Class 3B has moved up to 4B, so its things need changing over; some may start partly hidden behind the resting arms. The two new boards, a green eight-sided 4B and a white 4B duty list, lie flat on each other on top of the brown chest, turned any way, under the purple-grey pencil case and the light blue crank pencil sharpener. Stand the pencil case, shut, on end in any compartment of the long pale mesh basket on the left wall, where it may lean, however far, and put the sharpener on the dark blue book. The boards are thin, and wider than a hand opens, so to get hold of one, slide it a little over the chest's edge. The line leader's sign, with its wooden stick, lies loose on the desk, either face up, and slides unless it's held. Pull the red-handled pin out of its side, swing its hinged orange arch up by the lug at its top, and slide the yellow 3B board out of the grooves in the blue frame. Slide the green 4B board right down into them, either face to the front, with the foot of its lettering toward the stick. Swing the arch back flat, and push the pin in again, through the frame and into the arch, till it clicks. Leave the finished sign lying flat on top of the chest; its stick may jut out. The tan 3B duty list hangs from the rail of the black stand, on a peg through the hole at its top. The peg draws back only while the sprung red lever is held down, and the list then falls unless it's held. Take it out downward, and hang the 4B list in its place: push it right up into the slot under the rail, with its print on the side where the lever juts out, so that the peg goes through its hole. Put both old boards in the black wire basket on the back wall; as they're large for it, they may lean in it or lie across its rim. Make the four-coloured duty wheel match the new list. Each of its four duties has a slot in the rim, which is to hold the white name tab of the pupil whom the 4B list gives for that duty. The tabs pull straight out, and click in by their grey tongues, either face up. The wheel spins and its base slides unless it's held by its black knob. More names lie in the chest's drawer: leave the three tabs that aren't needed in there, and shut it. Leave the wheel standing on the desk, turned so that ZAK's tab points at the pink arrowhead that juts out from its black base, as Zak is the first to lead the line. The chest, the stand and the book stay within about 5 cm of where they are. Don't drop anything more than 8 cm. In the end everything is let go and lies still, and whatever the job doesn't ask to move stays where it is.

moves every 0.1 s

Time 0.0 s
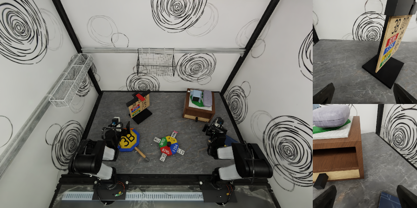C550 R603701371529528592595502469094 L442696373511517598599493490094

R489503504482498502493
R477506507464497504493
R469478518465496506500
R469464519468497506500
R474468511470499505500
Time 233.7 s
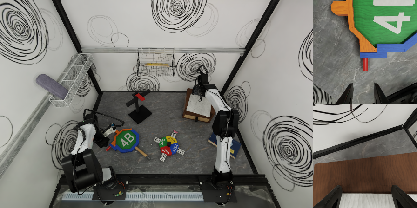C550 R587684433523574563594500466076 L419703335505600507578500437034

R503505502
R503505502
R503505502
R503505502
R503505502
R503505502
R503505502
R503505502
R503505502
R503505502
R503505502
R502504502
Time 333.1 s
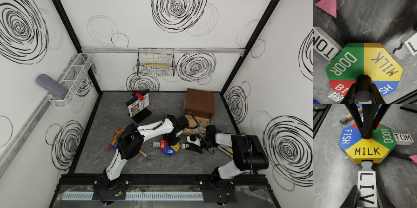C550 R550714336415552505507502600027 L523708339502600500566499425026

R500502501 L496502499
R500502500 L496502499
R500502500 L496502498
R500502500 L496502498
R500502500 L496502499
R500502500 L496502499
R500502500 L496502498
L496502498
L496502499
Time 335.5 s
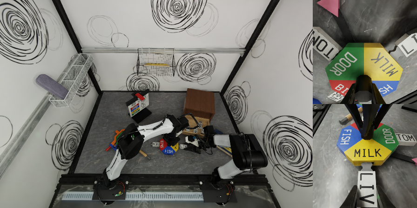C550 R547716336414551505507502600027 L523708339501600500566500425026

R499505501 L498501499
R499504501 L498501499
R499504501 L498501499
R500504500 L498501498
R501504499 L498502498
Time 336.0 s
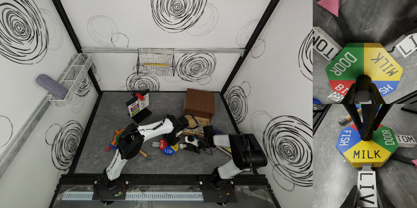C550 R547716336414550505507501600027 L523708339501600500566500425026

R502504499 L498502498
R502505499 L498502499
R502504499 L498501498
R502505499 L498502498
R502504499 L498502499
R502505499 L498502498
R502504499 L498502498
R502504499 L498502498
R502504499 L498502498
R502504499 L498502499
R502504499 L498502498
R502504499 L498501498
R502504499 L498501499
R502504499 L498501499
R502504499 L498501498
R502504499 L498501498
R502504500 L498502499
R502504500 L498501499
R501503500 L498501498
R501503500 L498502498
R501503500 L498502499
R499502500 L498502498
R497501501500501497500 L498501499
R494500501500501497500 L498501498
R493500501500501496500 L498501498
R492500502500501497500 L498501498
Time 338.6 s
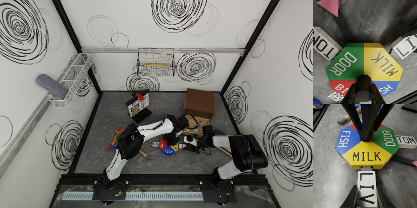C550 R545716337415552505507501600027 L523708339500600500565500424026

R491500502499501497500 L498502499
R490500501 L498502498
R491499501499501497500 L499502498
R493500501 L499502498
R495500500 L501501498
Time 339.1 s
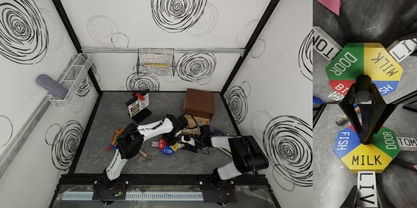C550 R542716337416554506507501600027 L521708339499600500566500425026

R497500500 L502501499
R498500500 L503501499
R498500499 L503501499
R501501499499500500500 L503501499
R504501499499500501500 L503501499
R504501499 L503501499
R504501499 L503501499
R503501499 L503502499
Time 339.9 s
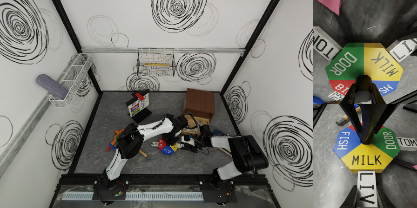C550 R542716337416554505507500600027 L521708339499600500566500425026

R502501499 L502501499
R502501499 L502501499
R502501499 L502501499
R502501499 L502501499
R502501499 L502501499
R502501499 L502501499
R502501499 L502501499
R502500499 L502501499
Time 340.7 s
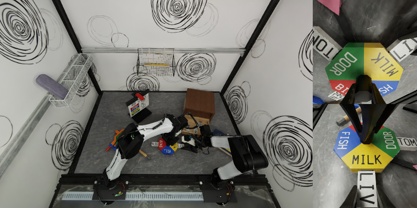C550 R542716337416553505507500600027 L521708339499600500566500425026

L502501499
L502501499
L502502499
R501500499499501500514 L502500499
R501500499499501500511 L502498499
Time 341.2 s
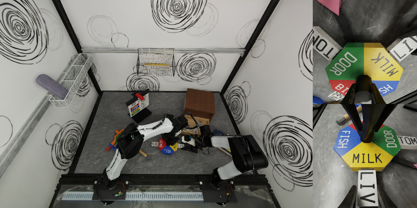C550 R543717336416555505507502600034 L521708339499600500565500424026

R500499500500500501507 L502498499
R497495504503499502500 L503498499
R505487498501500503500 L503498499
R514480492499500503500 L503498499
R525467495501501504500 L503498499
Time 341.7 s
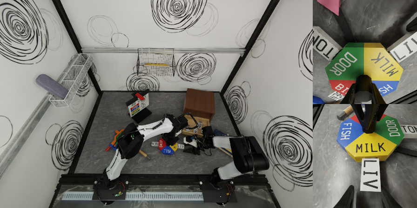C550 R548717334418557505510506599038 L521708339499600500565500424026

R529456500503500505500 L503498499
R524455514495508501500 L503498499
R516458523486515496500 L503498499
R508467529477524491500 L503498499500483498500
R505475534471532488500 L503498499500466498500
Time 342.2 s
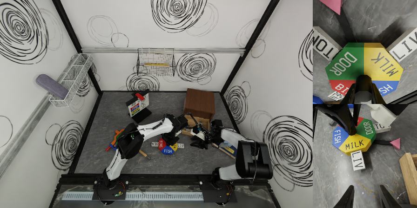C550 R558706341424565510528519594038 L521708339499600500570500429026

R503481536472537486500 L502498499500456499500
R503482538475540485500 L502498499501453499500
R504484539480543485500 L503498499501453499500
R504484540484544485500 L503498499500454498500
R503487540487546486500 L504498499500454498500
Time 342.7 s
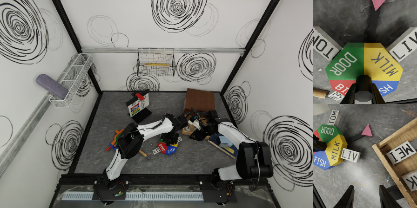C550 R560703350448584513570534563038 L521708339499600499597501475026

R503487541491547487500 L504498499501454498500
R503489541494549488500 L504498499501453498500
R503490541498550488500 L504498499501453498500
R502491541502551489500 L504498499501453498500
R501492541505551490500 L504499499500453498500
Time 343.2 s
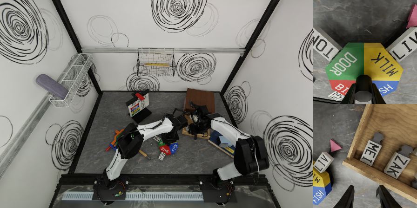C550 R562705358479596519597519513038 L521708339499600499595501530026

R496494539508545492500 L504499499500458498500
R490495539510540493500 L503499499500463499500
R490491534512528497500 L502498498501474499500
R491487530513518501500 L501498498501484500500
R493483526513511504500 L501498498501492500500
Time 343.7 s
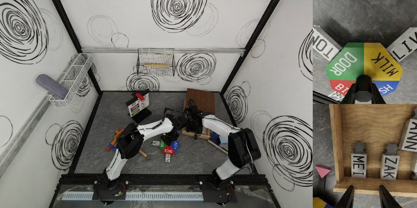C550 R562709362500598522598505480038 L522708340500600499579500561026

R491482524512507505500 L501498498501496500500
R489483524511504505500 L501498498
R488483523511503505500 L501498498
R488483523511503505500 L501498498
R488483523511502505500 L501498498
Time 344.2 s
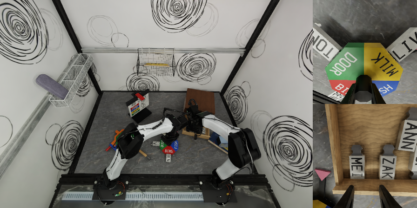C550 R563709363501597522597504477038 L522708339500600499577500564026

R488483523511502505500 L500498498
R488483523511502505500 L500498499
R488483523511502505500 L499498500
R488483523511502505500 L499498500
R488483523511502505500 L498498501
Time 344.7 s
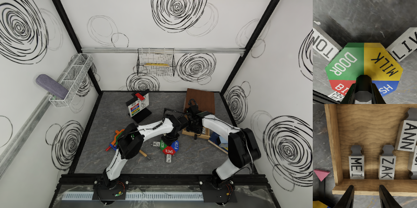C550 R563708363501597523597504476038 L522708339500600499577500564026

R488483522511502506500 L499498500
R489485520510501505500 L499498501
R491489514507501504500 L498498501
R493491510506500503500 L499498501
R493492510505500503500 L499498501
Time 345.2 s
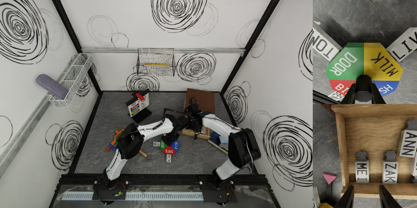C550 R561706366500596527597507475038 L522708339500600499577500564026

R493492509505500503500 L499498501
R493492509505500503500 L499498500
R493492509505500503500 L498498501
R493492509505500503500 L498498500
R493493509505500503500 L499498500
R494493508505500502500 L499498500
R495495505503500502500 L499498501
R497495503 L498498501
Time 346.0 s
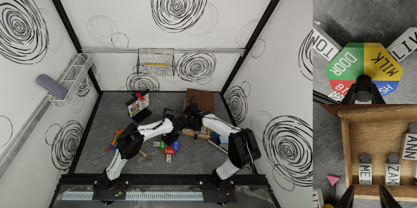C550 R560706368499595530596509475038 L522708339500600499577500564026

R497495503 L499498500
R497496503 L499498501
R498496502 L499498501
R498497502 L499498500
R498497502 L498498501
R498503504 L498501501
R498510507500499501500 L499503500
R498516508499499502500 L499503501
R498522507497498501500 L499503501
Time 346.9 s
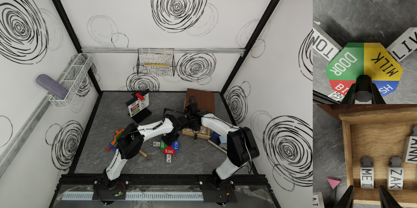C550 R560708369498595530596510475038 L522708339500600499577500564026

R497516505498498502500 L499503500
R498514503499498502500 L499503500
R499513502 L498503501
R499512501 L498503501
R500516498498498501500 L499503500
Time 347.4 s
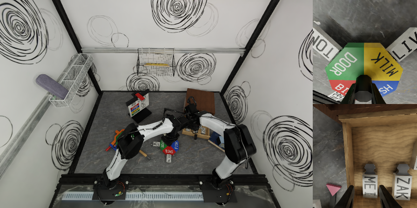C550 R559711372498595531596511475038 L522708339500600499577500564026

R501517496497498501500 L499503500
R501518495497498501500 L499503500
R502518495497498501500 L498503501
R502518495498498501500 L498503501
R502516495 L498503500
